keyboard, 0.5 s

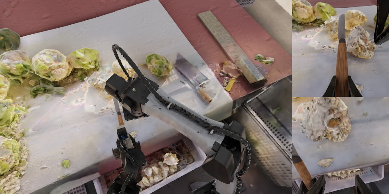R -22 598 235, 0 98 21, 98 -5 21, 50. L -84 652 168, -27 35 89, 96 1 29, 20. Camera 746, 1 89 45, 100 -1 0

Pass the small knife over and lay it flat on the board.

R> d54 r4 w24 i3 j2 L> a53 f3 w1 k6 q3 l2 x7
